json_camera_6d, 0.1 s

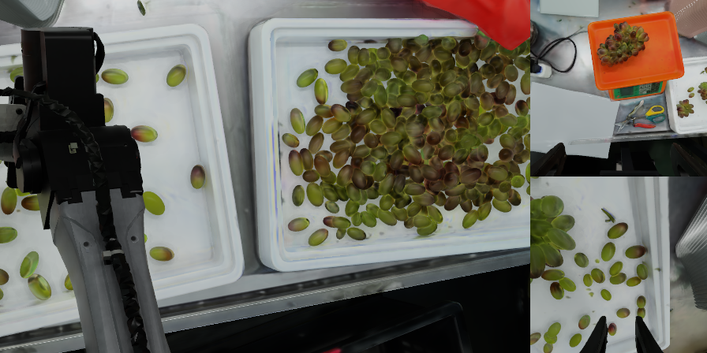R -228 -54 919, -38 -19 91, 12 -98 -16, 27. L -534 104 504, -35 -49 80, 93 -5 37, 93. Camera 1054, 39 2 -92
{"right": {"position": [-0.228, -0.054, 0.919], "rotation": [-0.918, -0.051, -0.392, 0.121, -0.980, -0.155], "gripper": 0.027}, "left": {"position": [-0.534, 0.104, 0.504], "rotation": [0.138, -0.872, -0.469, 0.928, -0.051, 0.368], "gripper": 0.093}}

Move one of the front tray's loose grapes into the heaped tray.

{"right": {"position": [-0.197, -0.072, 0.934], "rotation": [-0.917, -0.034, -0.398, 0.096, -0.986, -0.137], "gripper": 0.027}, "left": {"position": [-0.534, 0.104, 0.504], "rotation": [0.138, -0.872, -0.469, 0.928, -0.051, 0.368], "gripper": 0.093}}
